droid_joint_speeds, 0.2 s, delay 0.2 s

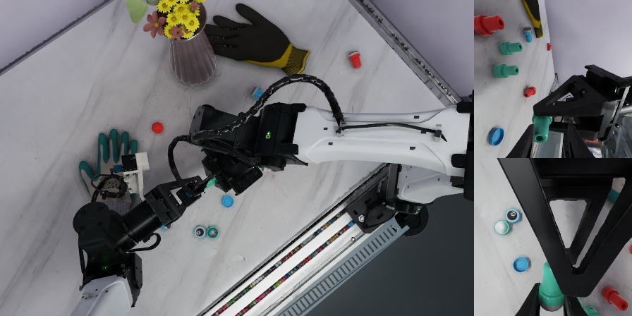R joints 41 94 62 -36 -17 -48, 243 -24 97, 9 45 -89, 99 1 10, 24. L joints -25 104 32 47 63 -60, 255 18 114, 0 -98 -18, -14 -18 97, 36. Camera 151 -5 773, 14 -11 -98, -61 -79 0

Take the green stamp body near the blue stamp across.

[0.02, -0.02, -0.01, 0.01, 0.02, 0.02, 0.87, 0.01, -0.01, 0.00, -0.02, 0.00, -0.01, 0.62]
